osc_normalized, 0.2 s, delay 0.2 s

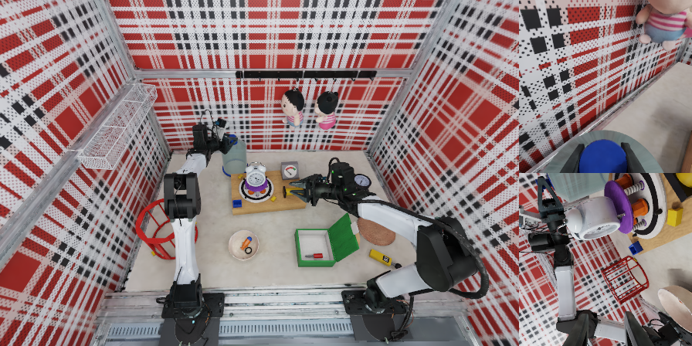R 339 -50 204, 37 87 -34, -46 -15 -87, 31. L 645 195 199, 68 -70 -21, -71 -70 3, 31. Camera -140 91 837, 66 -2 -75, -2 -100 1

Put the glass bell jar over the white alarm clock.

[0.000, 0.000, 0.000, 0.000, 0.000, 0.000, 0.31, 0.001, 0.000, -0.018, 0.000, 0.006, 0.000, 0.59]
